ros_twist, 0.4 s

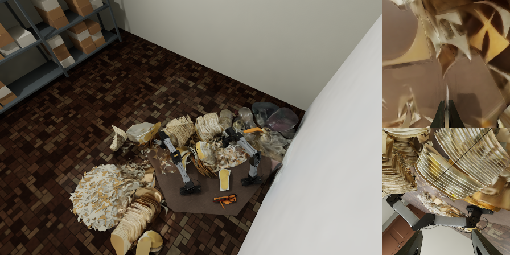R 320 -15 291, 7 69 -72, -73 -45 -51, 61. L 508 548 46, 12 29 -95, 95 -32 3, 7. Camera -552 382 1973, 55 -8 -83, -15 -99 0

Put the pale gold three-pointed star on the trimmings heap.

right_twist: {linear: {x: 0.000, y: 0.000, z: 0.000}, angular: {x: 0.00, y: 0.00, z: 0.00}}
right_gripper: {position: 0.062}
left_twist: {linear: {x: -0.002, y: 0.004, z: -0.002}, angular: {x: -0.01, y: 0.00, z: 0.00}}
left_gripper: {position: 0.003}
